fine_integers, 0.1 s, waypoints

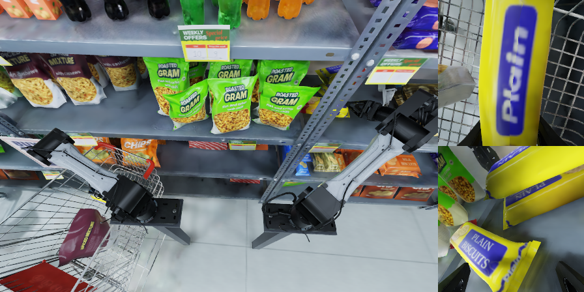R 435 -505 44, 71 61 -35, 40 -76 -51, 94. L 117 489 -309, 5 30 -95, 99 -11 2, 54. Camera -139 3 651, 51 2 -86, 5 -100 0
43518,-50519,4428,-21267,-1430,-11828,9416,11662,48913,-30908,-21720,-19596,-3619,5390

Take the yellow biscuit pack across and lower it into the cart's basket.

43482,-50454,4412,-21300,-1323,-11754,9460,10201,45844,-32508,-22253,-19852,-2319,4384
